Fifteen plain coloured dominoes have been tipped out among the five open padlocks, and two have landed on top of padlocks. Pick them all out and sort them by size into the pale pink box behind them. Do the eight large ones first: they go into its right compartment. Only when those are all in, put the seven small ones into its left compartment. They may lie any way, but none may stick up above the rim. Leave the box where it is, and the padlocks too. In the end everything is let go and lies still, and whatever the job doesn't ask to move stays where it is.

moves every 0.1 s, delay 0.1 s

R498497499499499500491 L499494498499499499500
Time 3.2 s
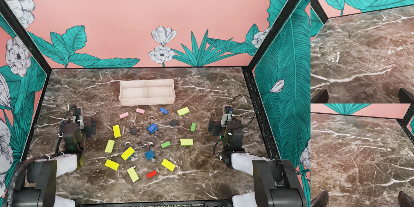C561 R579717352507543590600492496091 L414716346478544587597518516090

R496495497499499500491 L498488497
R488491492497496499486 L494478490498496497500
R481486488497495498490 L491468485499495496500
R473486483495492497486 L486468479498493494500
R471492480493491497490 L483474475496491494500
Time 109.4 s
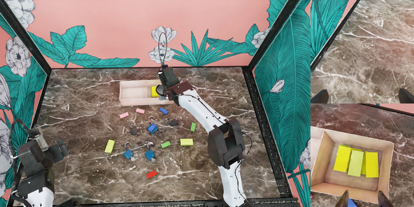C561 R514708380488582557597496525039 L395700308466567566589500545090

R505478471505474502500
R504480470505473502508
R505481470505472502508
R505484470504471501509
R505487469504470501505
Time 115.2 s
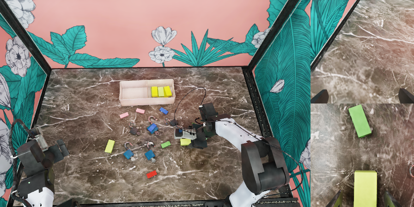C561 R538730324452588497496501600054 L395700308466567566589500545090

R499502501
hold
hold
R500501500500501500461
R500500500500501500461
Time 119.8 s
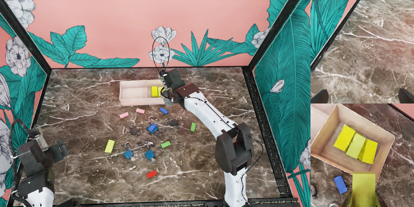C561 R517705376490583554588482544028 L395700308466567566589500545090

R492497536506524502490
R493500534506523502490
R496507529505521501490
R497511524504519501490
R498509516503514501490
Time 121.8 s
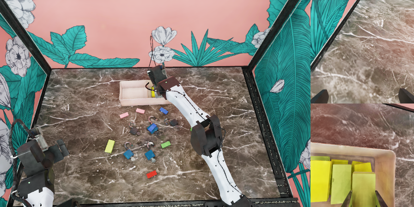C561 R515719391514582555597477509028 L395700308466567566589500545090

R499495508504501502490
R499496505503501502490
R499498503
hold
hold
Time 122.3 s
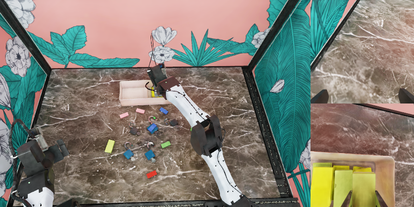C561 R514718392513580558598479507028 L395700308466567566589500545090

hold
hold
hold
R501500499499500499514
R501500499499500499512
R501500499499500499508
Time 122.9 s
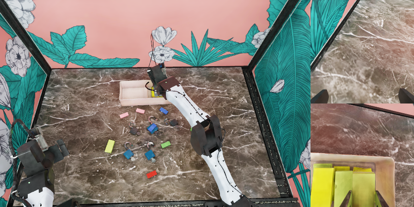C561 R514718393513580558598479507039 L395700308466567566589500545090

hold
hold
hold
R497488501502499501500
R495476502504499502500
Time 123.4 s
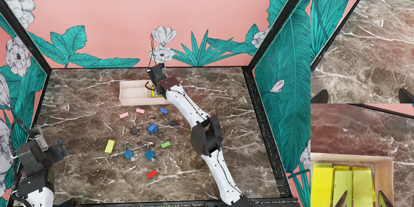C561 R514717393513580558598479507039 L395700308466567566589500545090

R493463499504498503500
R492451495504497503500
R489455483502494502500
R485463472499492500500
R478471464497489500500
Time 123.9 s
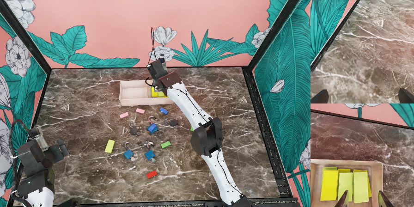C561 R513708391511579560598480508039 L395700308466567566589500545090

R472469465499487502500
R470473467499485503500
R469476469500484504500
R468478472500484505511
R467480472501483506511
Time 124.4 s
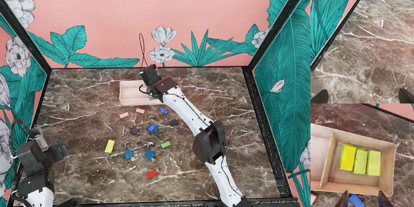C561 R505705378506582556595478523044 L395700308466567566589500545090

R465480473501482507518
R465481472501482507513
R464480474501481507518
R464481473501481507512
R464482472500480507517
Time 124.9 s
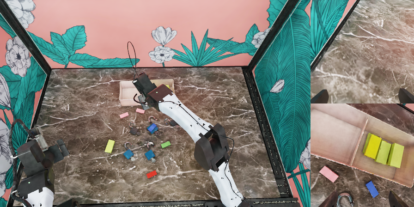C561 R496705368495584554590480539070 L395700308466567566589500545090

R465483471500480507512
R465484470500479507506
R465484470500479507500
R464484470500479507500
R464484470499479508500
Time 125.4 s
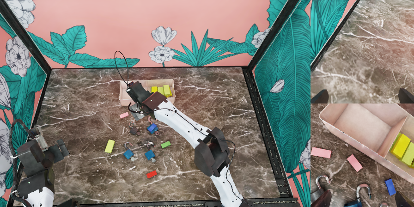C561 R485707357483586547579484559084 L395700308466567566589500545090

R465486469499479507500
R466486468499479507500
R466489468498479507500
R466491468498479507500
R465494468498479507500
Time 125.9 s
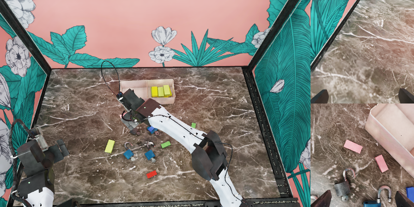C561 R474709347472588538565488575084 L395700308466567566589500545090

R465499468497479506500
R463501469497479506500
R462503470497480506500
R461502471498481506500
R460501472498481506500
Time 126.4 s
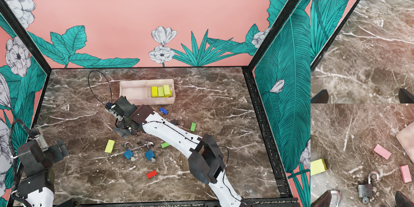C561 R465711337464588529549491587084 L395700308466567566589500545090

R460500471498481506500
R462500470497482506500
R465504468497483505500
R467508467496483505500
R468511467496484504500
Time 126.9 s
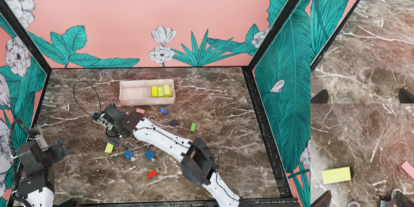C561 R453713327457588521534494594084 L395700308466567566589500545090

R469511470496486505500
R475505478497489505500
R484507484498491504500
R489507489498493504500
R493510491498494503500
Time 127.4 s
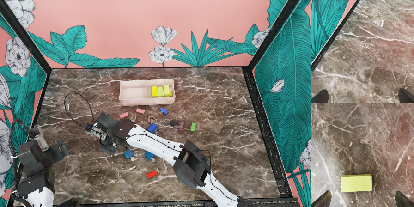C561 R448718321456588515525496597084 L395700308466567566589500545090

R495514489497495502500
R497516488496495501500
R496515489496495501500
R496514489496495502500
R496514489496495502500
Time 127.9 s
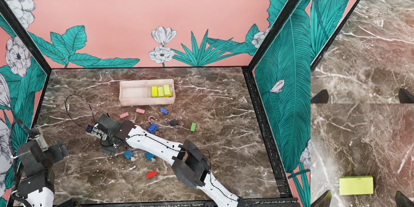C561 R448721321456589515525496597084 L395700308466567566589500545090

R497511491497496502500
R497507494497496502500
R497505494497496502500
R497505494497496502500
R497504493497496502500
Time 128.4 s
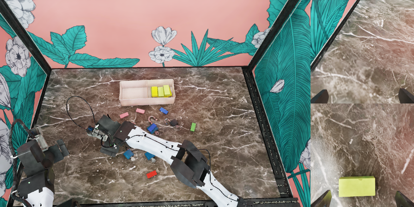C561 R449724320457589514525497597084 L395700308466567566589500545090

R496503493497496503500
R496503493497496503500
R496504492497496502500
R497503493498497502500
R498502495
R500501498
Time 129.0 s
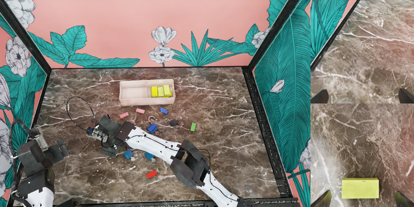C561 R448725319455589511522499598084 L395700308466567566589500545090

R499497500
R499496501
R499496500
R500497500
R500497500
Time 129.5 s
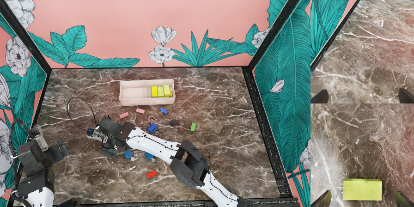C561 R448726318455589510521500598084 L395700308466567566589500545090

R501497501
R501497501
R501497501
R500497500
R500497500
R501497501
R501497501
R500497500
R500497500
R500497501
R501497501
R500502500
R500505500
R499508500
R498505501
R497505501
R497507501
R497509501
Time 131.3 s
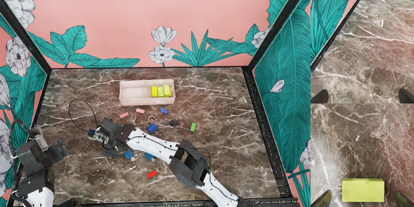C561 R449728318455589510522500598084 L395700308466567566589500545090

R497509501
R497507501
R497506501
R497505501
R498505501
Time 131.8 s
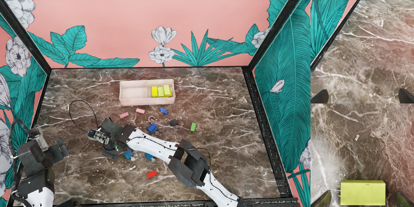C561 R448729318455588510522500598084 L395700308466567566589500545090

R498505501
R498505501
R498505500
R499506500
R499506500
R500506499
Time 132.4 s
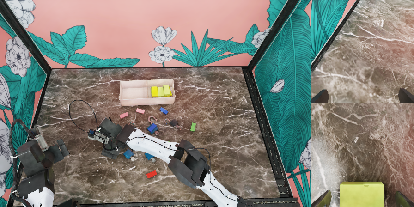C561 R448729319454588511522499598084 L395700308466567566589500545090

R500506499
R500506499
R501506499
R500505499
R500503499
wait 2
